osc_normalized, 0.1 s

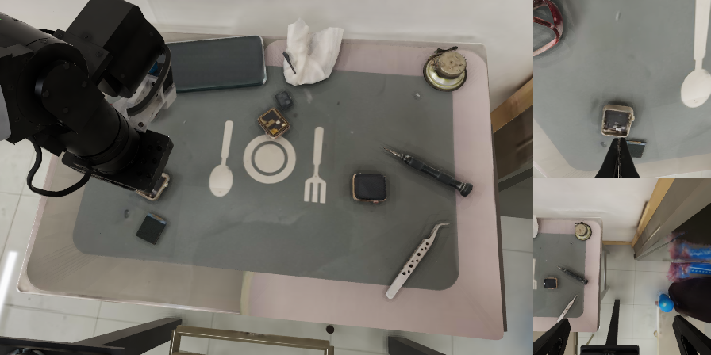R 276 -353 310, 45 2 -89, 2 -100 -1, 94. L 257 199 49, -1 0 -100, -26 -97 1, 3. Camera 130 15 506, 28 6 -96, 8 -100 -4

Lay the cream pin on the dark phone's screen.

[0.000, 0.000, 0.000, 0.000, 0.000, 0.000, -1.00, 0.020, -0.006, 0.028, -0.006, -0.031, -0.008, 1.00]
